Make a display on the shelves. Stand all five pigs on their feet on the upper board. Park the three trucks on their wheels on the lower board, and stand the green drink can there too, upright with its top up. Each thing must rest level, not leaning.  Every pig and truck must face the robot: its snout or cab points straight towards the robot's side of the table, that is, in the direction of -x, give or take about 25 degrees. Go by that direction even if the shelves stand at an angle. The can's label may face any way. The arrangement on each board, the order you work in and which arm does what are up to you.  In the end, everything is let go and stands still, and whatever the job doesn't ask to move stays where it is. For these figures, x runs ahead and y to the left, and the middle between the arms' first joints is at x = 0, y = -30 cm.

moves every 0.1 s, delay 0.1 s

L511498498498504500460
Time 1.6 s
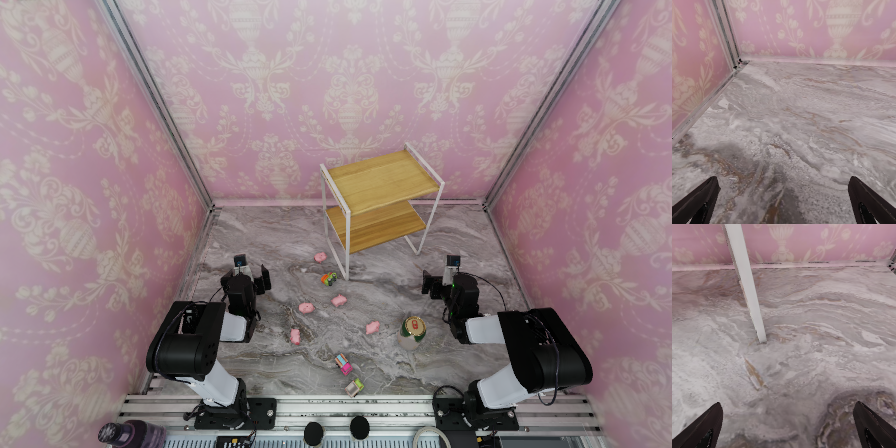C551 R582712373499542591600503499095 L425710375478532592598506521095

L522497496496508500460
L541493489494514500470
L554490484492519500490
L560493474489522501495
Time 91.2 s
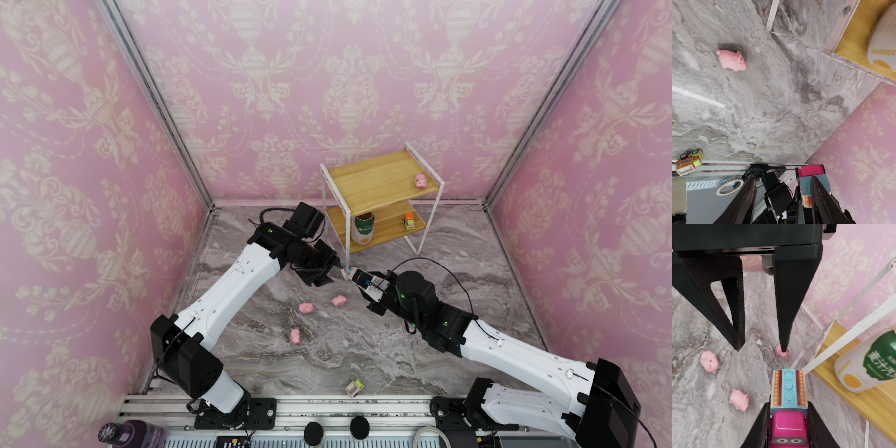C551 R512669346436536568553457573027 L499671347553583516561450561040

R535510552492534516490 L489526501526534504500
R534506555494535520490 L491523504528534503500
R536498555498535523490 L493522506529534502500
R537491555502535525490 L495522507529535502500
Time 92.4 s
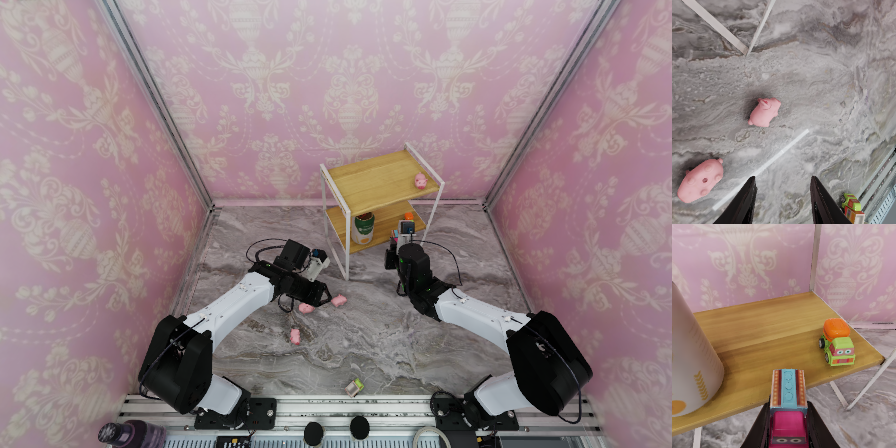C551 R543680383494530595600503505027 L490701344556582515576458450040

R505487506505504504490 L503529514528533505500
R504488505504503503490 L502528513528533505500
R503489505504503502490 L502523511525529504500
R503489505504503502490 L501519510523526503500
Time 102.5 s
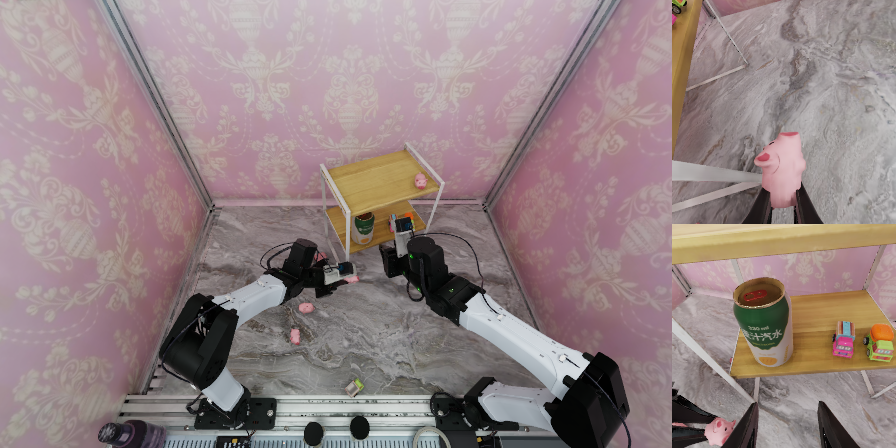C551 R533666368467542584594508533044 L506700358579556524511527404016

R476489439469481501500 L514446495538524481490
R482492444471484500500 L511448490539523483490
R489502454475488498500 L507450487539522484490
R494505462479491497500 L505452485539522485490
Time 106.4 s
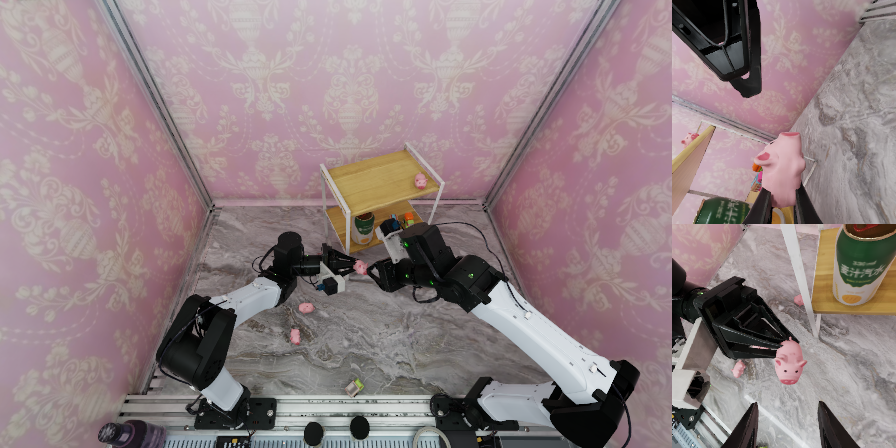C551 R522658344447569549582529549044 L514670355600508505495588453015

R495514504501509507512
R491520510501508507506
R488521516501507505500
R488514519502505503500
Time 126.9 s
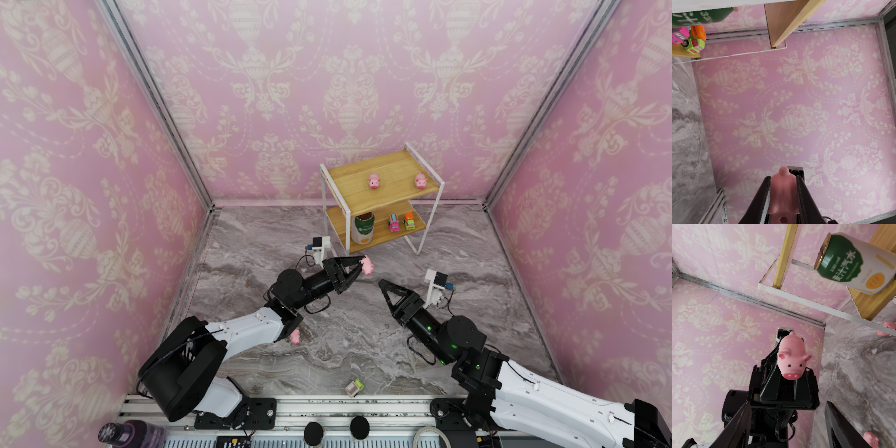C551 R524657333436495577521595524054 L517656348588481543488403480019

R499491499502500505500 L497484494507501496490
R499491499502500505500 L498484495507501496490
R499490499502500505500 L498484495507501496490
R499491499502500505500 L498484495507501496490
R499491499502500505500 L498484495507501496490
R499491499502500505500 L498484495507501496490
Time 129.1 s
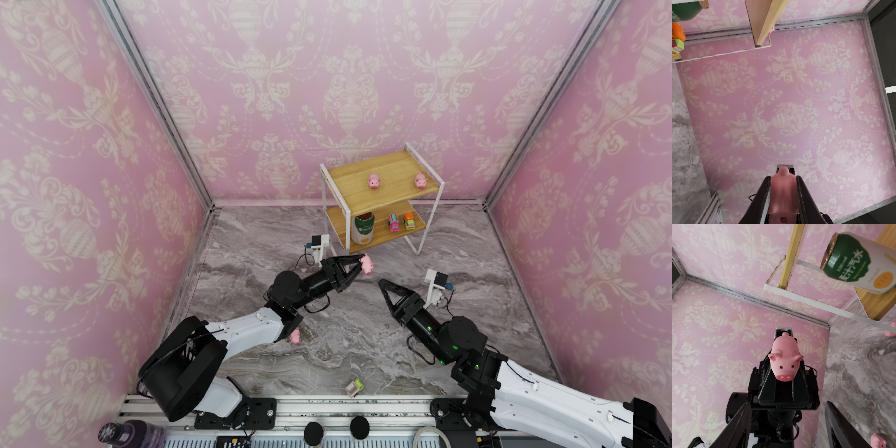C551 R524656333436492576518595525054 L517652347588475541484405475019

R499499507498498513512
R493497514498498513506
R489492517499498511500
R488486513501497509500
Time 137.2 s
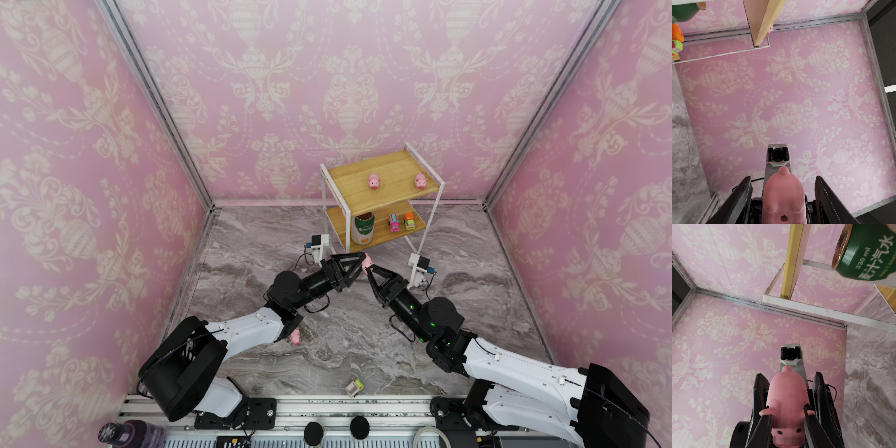C551 R516654343436486576506597523022 L517652347588474541484405474047

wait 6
L490504496
L480507492
R508503491 L474517497497498505500
R515505482 L472522506494496509500
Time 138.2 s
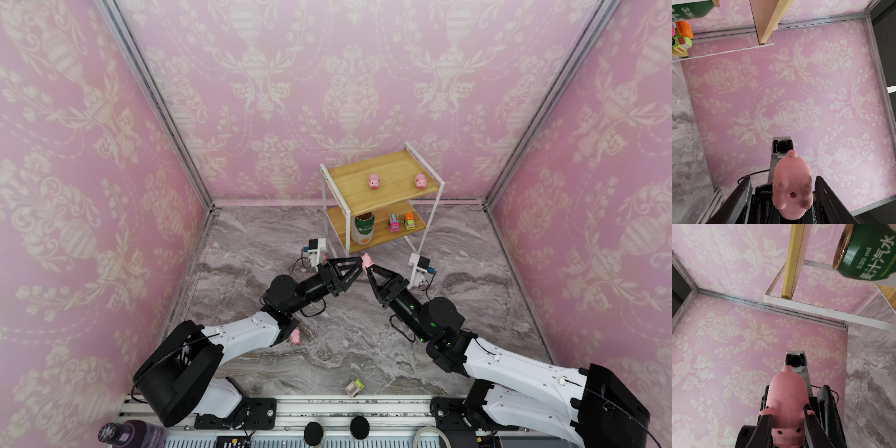C551 R516653343436485575505597523022 L513655345588476541486404475047

R515498491500504491490 L480535520489493518500
R510494506499509482490 L488551530484492526500
R500490528498513470490 L491563532479492531500
R497486542498516462490 L489565530478492533500
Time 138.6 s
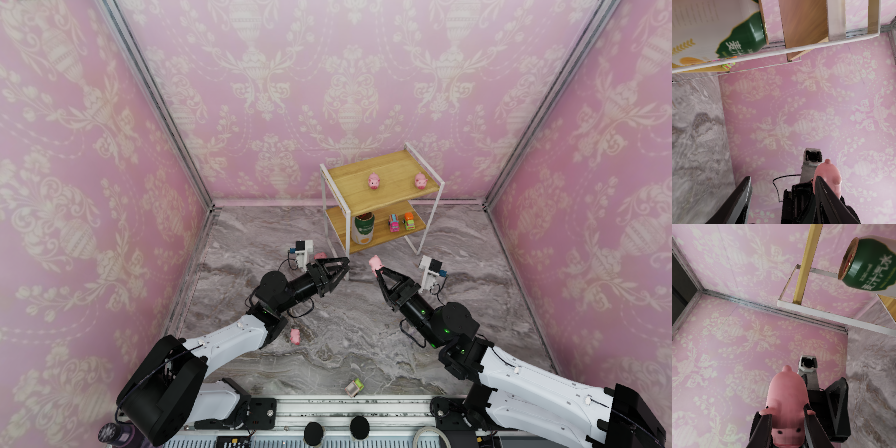C551 R521649341438486577510596525022 L506662350587493550502401483047

R500488549498517457490 L483567522477494535500
R504496551496517453490 L478570515476495536500
R511503547494516450490 L473571508474496537500
R515504545493515449490 L469573501473498537500
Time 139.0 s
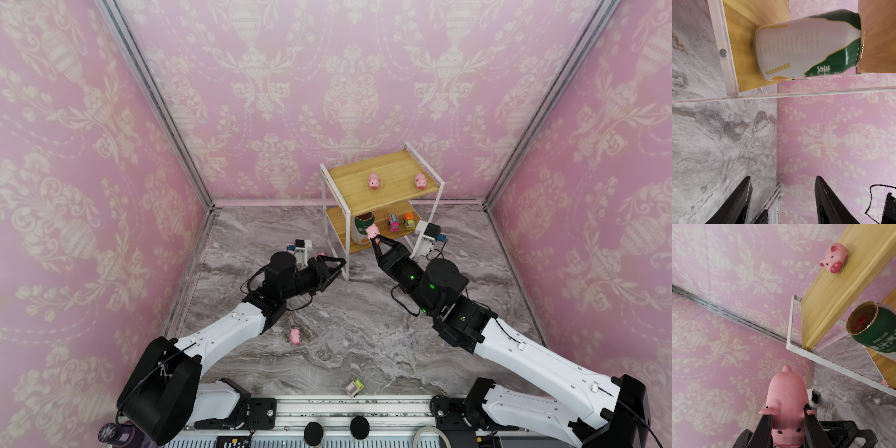C551 R520637355448503586543587523021 L502677356581528552531405502047

R522505540491513449490 L465571492472500537500
R526506537490511449490 L462567485471502537500
R532509532488509449490 L460561478470505535500
R536511528486508449490 L459556473469506534500
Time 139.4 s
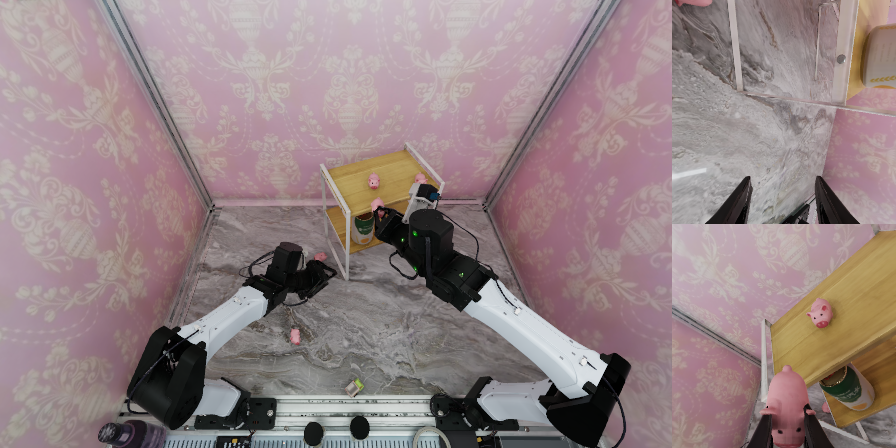C551 R524630370465523591577563513021 L494694356566563541560423522047

R540515524485506450490 L458551468468508533500
R543516521483505450490 L458547464467510532500
R539522520484504457490 L457539461466512529500
R533524521485502464490 L457534459465513528500
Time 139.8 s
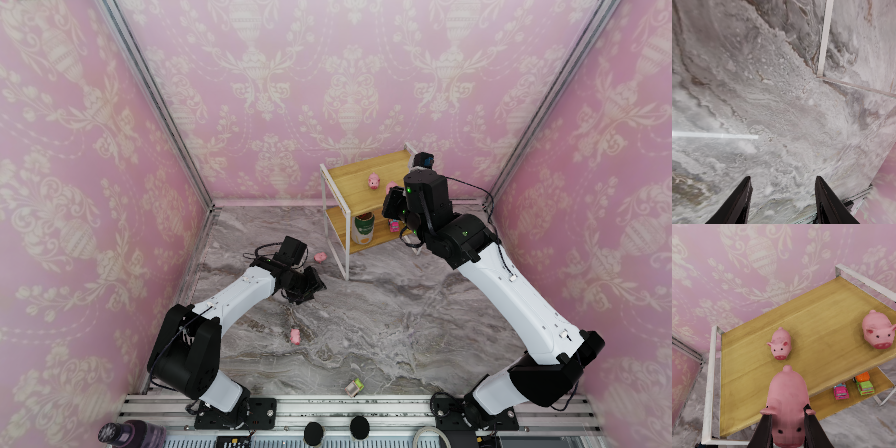C551 R534627380484541590596529503021 L484707350546587516581451534047

R523527517487501474490 L457525456464514525500
R515523516490501482490 L459517454463515523500
R508517508494500489490 L462508456466513520500
R505510503496500493490 L465502459468512517500
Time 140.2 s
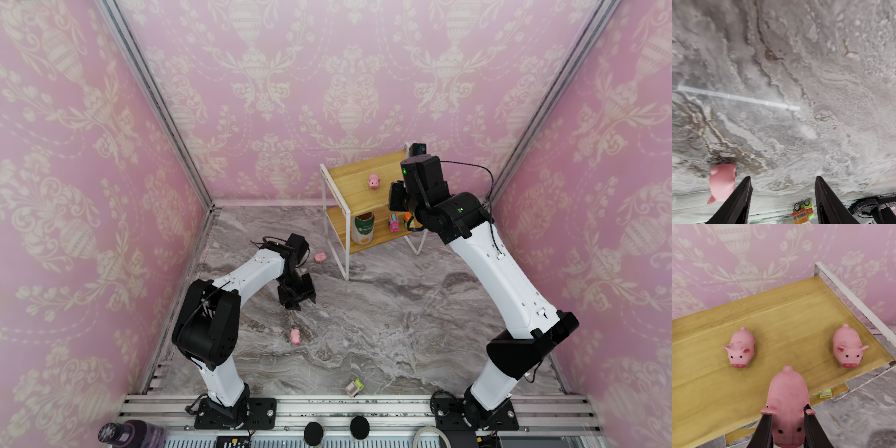C551 R540631387495552585600508501021 L475714342527595486592479532047

R504506500497501495490 L471498465474509514500
R503506500497501496490 L476497470477507511500
R503505500498501496490 L482497476483504508500
R503505501498501496490 L486497481486502507500
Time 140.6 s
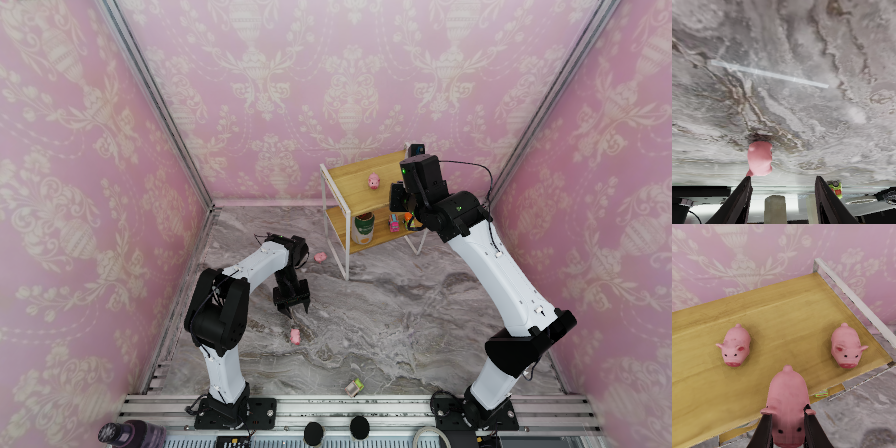C551 R541632387496553585600506501021 L469714336515593467596493526047

R502505501498501496490 L488497485489501506500
R502505501498501496490 L490498488490500505500
R502505501498501497490 L491499489491500505500
R503505501498501497490 L491499489491500505500
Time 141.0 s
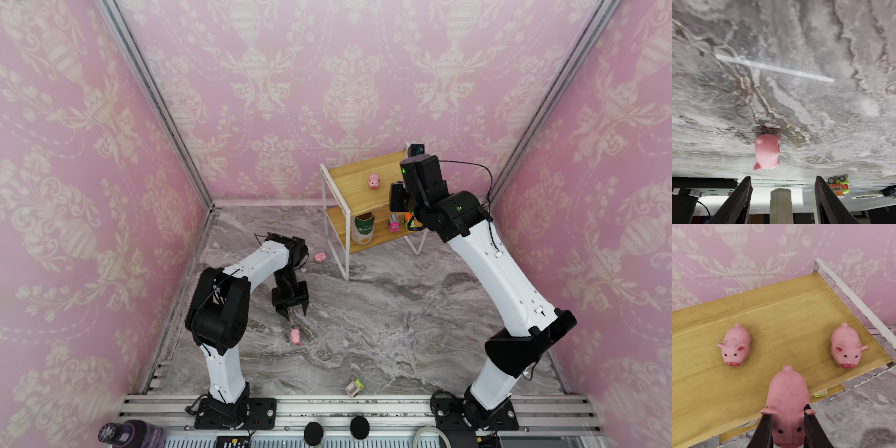C551 R541632387496553585600505501021 L468713334514592464597495524047

R502505501498501497490 L491499490491499505500
R502505501498501497490 L491500490491499505500
R502505501498501497490 L491500490491499505500
R503505501498501497490 L491500490491499505500
R502505501498501497490 L491500490491499505500
R502504501498501497490 L491499490491499505500
R502504501498501497490 L492499490492500504500
R502504502499501497490 L494498491494500503500
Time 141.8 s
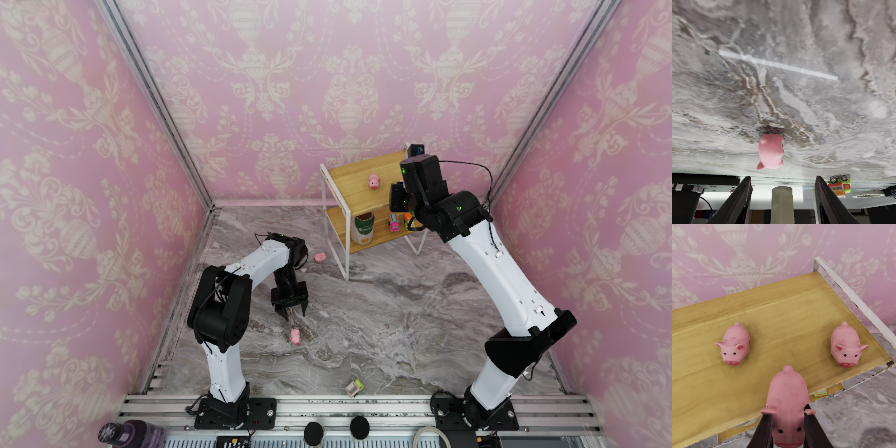C551 R541632387496553584600505501021 L467714334512591461597497524047

R502504502499501497490 L496497492496500503500
R502505502499501497490 L496497493496500502500
R502505502499501497490 L496497493496500502500
R502505502499501497490 L497497493496500502500
R502505502499502498490 L497497493496500502500
R502505502499502498490 L497497493496500502500
R502505502499502498490 L497498493496500502500
R502505502499502498490 L497498494496500502500
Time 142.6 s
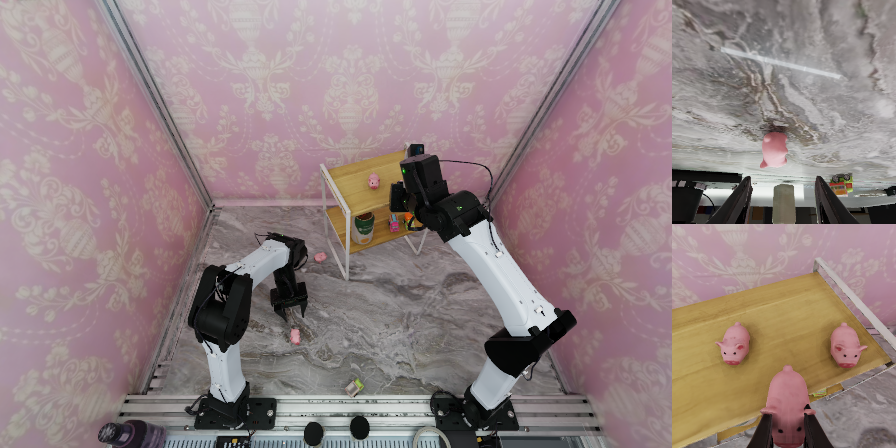C551 R541632387496553584600504502021 L467714333511591460597499524047

R502505502499501498490 L497498495497500502500
R502505502499501497490 L498498495497500502500
R502505502499502497490 L498499495497500502500
R502505502499502498490 L498499496
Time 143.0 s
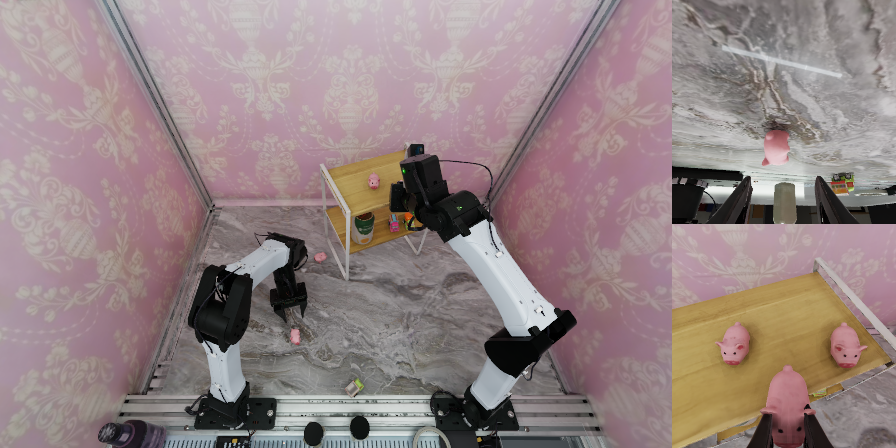C551 R541632387496553584600504502021 L467713333511591459597499524047

R502505502499502498490 L498499496
R502504502499502498490 L498499496
R502505502499502498490 L498499496
R502505502499502498490 L498499496
R502506512500501497490 L497510492497499501500
R501507523501501495490 L497521488495499500500
R501508533502500495490 L497531484495499500500
R498507537503499495490 L499535483496499499500
R498504535504498496490 L502529488
R496499532505498497490 L504521493
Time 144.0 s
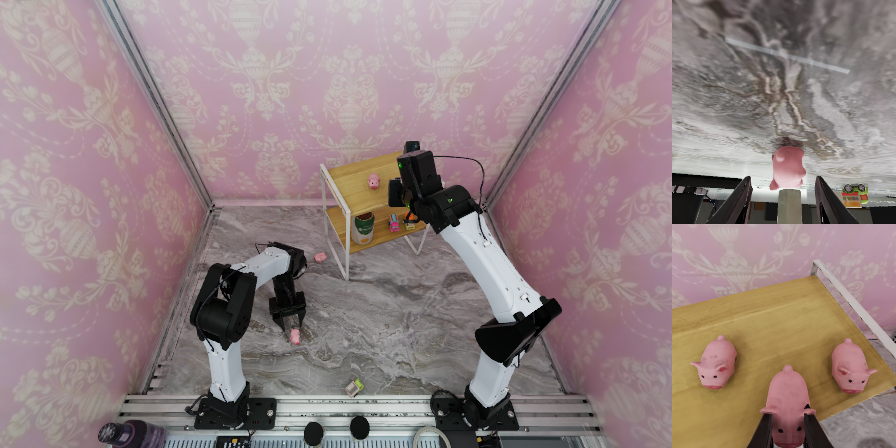C551 R542636395499554584600500501021 L465721328509589455597502524047

R496497525505498498490 L506513497
R496501520504498499490 L505508497
R496505515503499499490 L504506495
R497508514 L504504494
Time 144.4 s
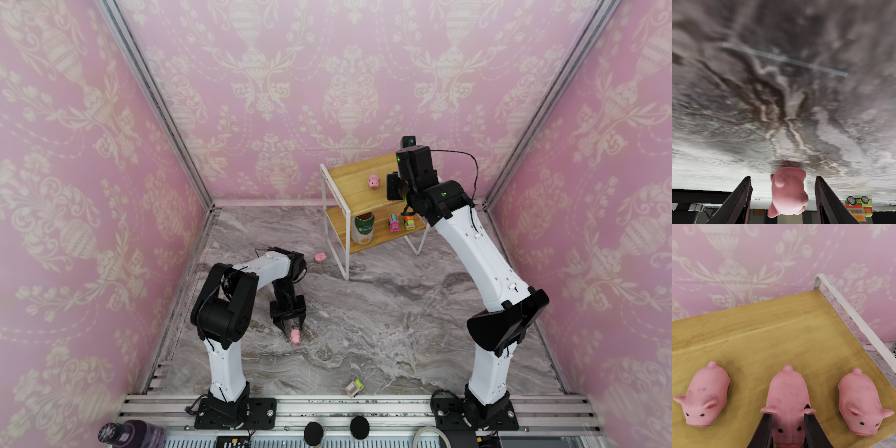C551 R542636402499551586600498502021 L465725328510590457597501524047

R497513513 L503504493
R497515512 L503503492
R497516510 L503503492
R497517508 L503503492
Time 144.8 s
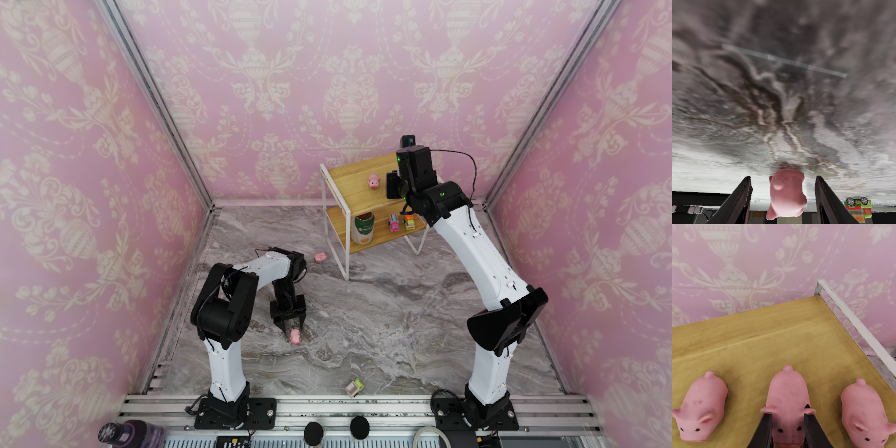C551 R542637404499549587600498502021 L465725329510590458597500524047

R498518506 L503503492
R498512504 L503503492
R499503503 L503503493
R500502501 L502502496
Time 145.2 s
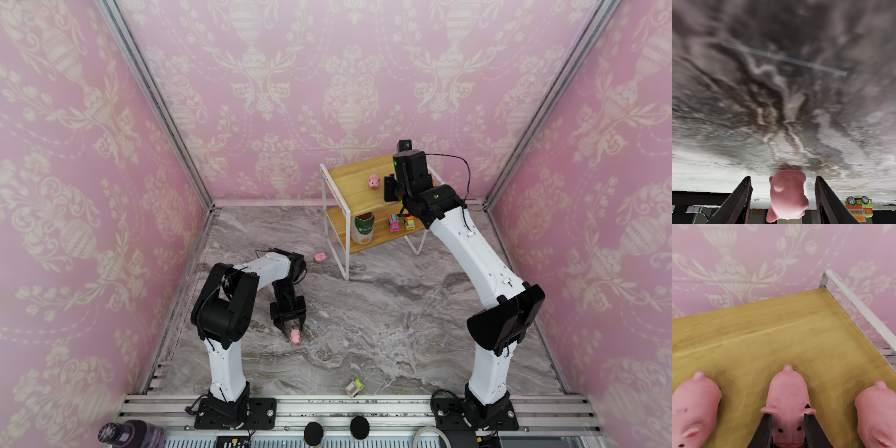C551 R541641405499550587600498502021 L465725327511589456597500525047

R500502500 L501500498
R500502500
R500502500
R500502500
R500502500
R500502500
R500502500
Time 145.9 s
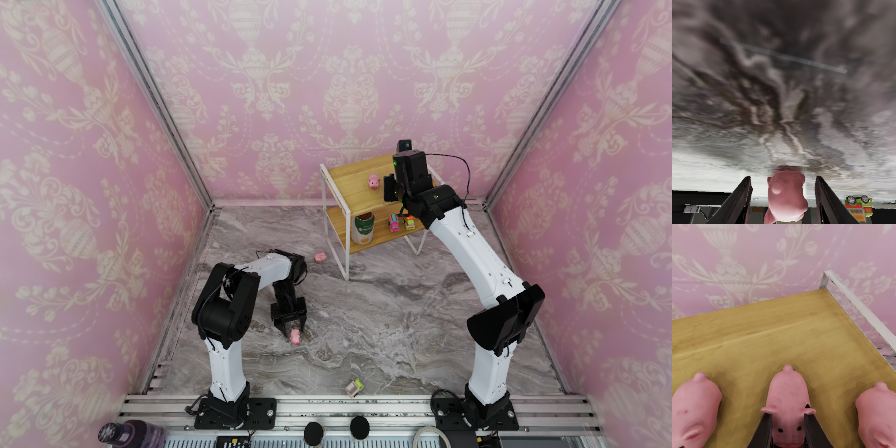C551 R541641406499549587600498503021 L466726327511589455597500525047

hold
hold
hold
R501501499499500499528 L500500500500500500460
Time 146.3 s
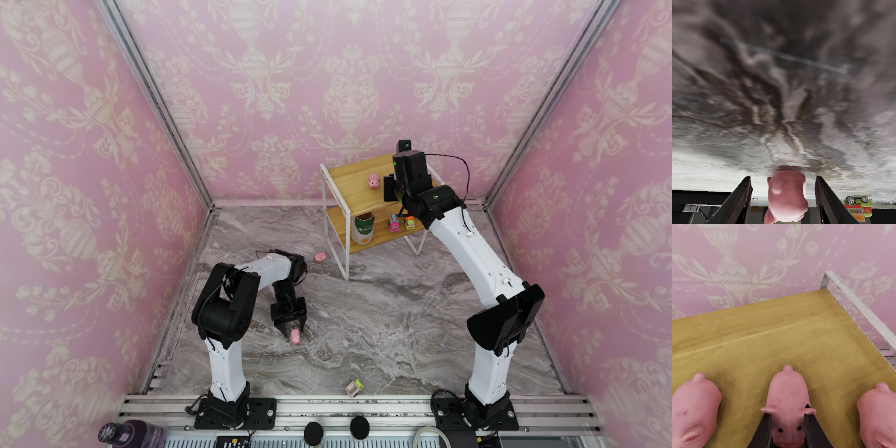C551 R541641406499549587600497503021 L466726327511589455597500525047

R501501499499500499528 L500500500500500500460
R501501499499500499523 L500500500500500500473
L500500500500500500485
L500500500500500500485
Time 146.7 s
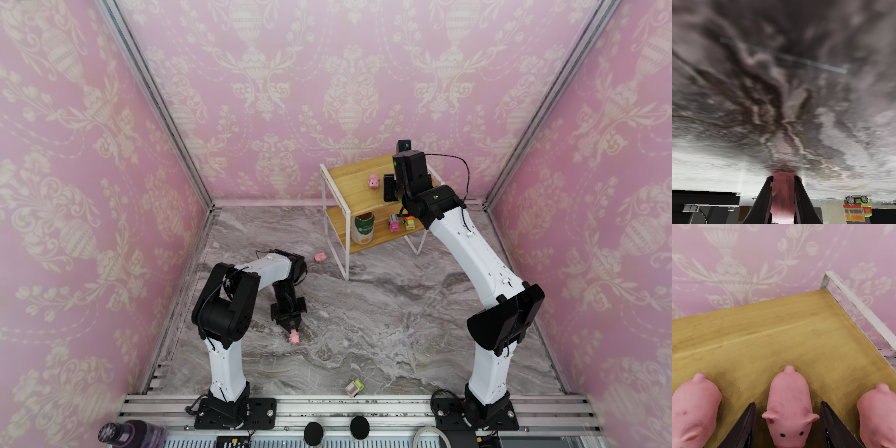C551 R541641406499549587600497503047 L466726327511589455597500525015

L500500500500500500485
hold
hold
hold
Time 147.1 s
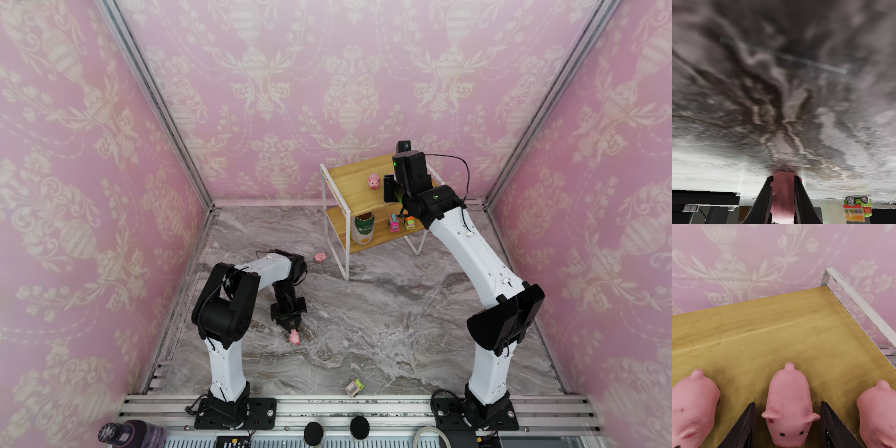C551 R541642405499550587600497503047 L466726327511589455597500525015

hold
R500492492 L500489501
R500486482 L500478503
R498477465501499500500 L502460508501498500490
R498469450502498498500 L504444513502496500490
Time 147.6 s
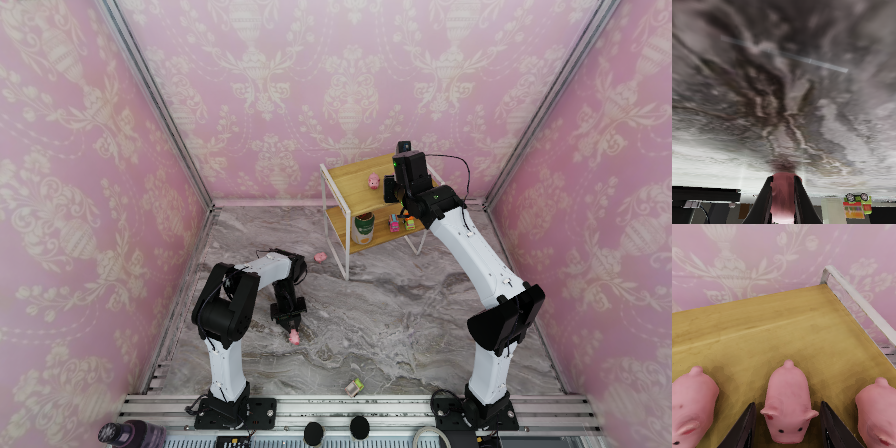C551 R542642404499551586600496503047 L466724327511588454597501526015

R486476441504491491500 L514441519503485498490
R477490440506485483500 L523443521503475497490
R472510446507480475500 L529452520500467495490
R470518454509478472500 L533457522499463494490
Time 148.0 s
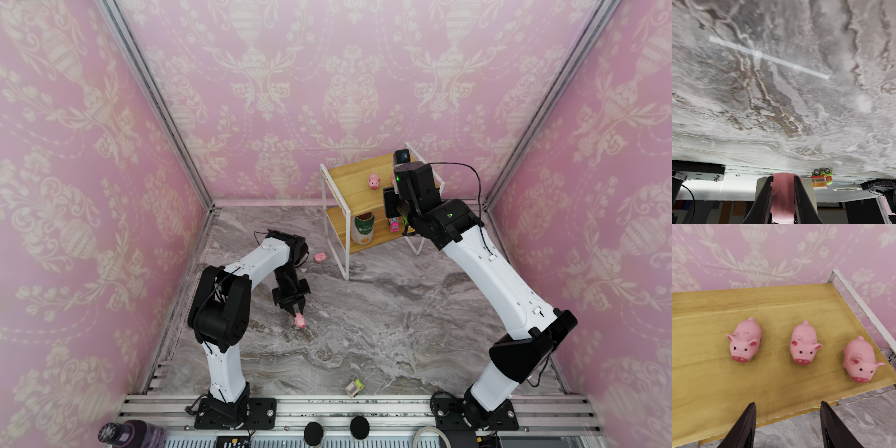C551 R536635385493549587598487515047 L471710335519590461592497538015

R473520459513478472500 L536457523497462492490
R476517460516478473500 L538455524496462490490
R478516461518478474500 L535457521496466490490
R477514464519478475500 L531461517495470490490
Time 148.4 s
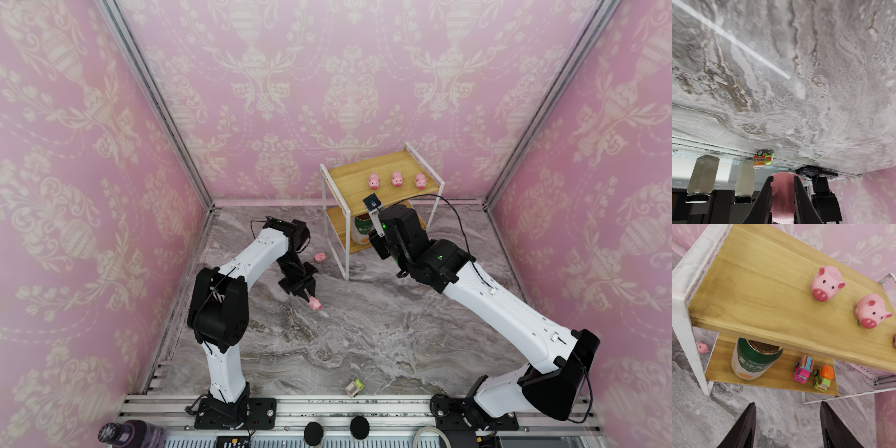C551 R528648369485549586582457539047 L482700343537588469573494568015

R476517468520478476500 L524467514497477491490
R475520470520478476500 L519470513499483492490
R475522473521479476500 L513476510501490494490
R473521474522479477500 L509480508503494495490
